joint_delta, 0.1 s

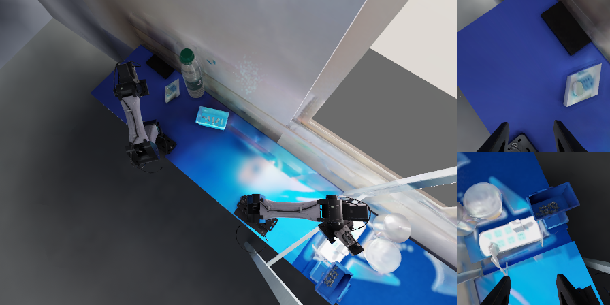R joints -56 76 95 -84 31 51, 80 -573 299, -22 -57 -79, -92 39 -2, 50. L joints 51 46 54 -69 0 0, 113 461 182, 29 38 -88, 79 -62 -1, 49. Camera -108 -222 1348, 19 14 -97, 60 -80 0

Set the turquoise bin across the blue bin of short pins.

R624429485471479397501 L500500500500500500501
